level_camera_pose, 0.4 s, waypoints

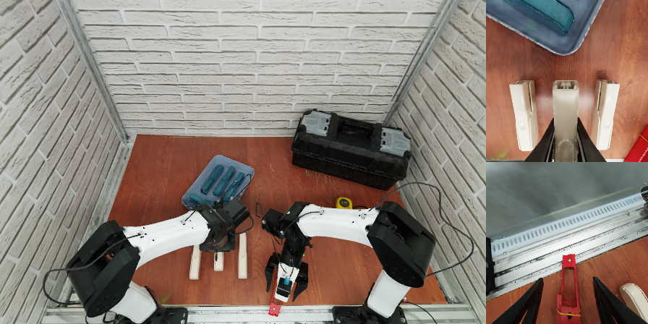R 115 799 203, -22 75 -63, -94 0 34, 68. L -64 810 344, 0 97 24, 100 -1 1, 25. Camera 877, 1 77 64, 100 -1 0
R529700301478575437406500534068 L484703336500597524600499501025

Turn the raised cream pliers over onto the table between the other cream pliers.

R528715302476575438406498534069 L484714334501597525600499501000
